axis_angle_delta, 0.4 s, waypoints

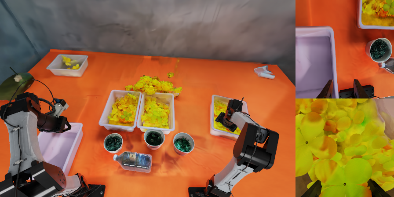R 382 -504 78, 33 -36 -87, -71 -70 2, 71. L 231 399 245, 31 -18 -93, -8 -98 16, 33. Camera -88 15 834, 66 -1 -75, 2 -100 3

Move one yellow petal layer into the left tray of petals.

right position: 0.2 0.0 7.8; rotation: -0.59 -0.80 -0.13 2.1; gripper: 6.6
left position: 0.0 -0.1 0.0; rotation: 0.06 -0.10 -0.99 0.4; gripper: 3.2
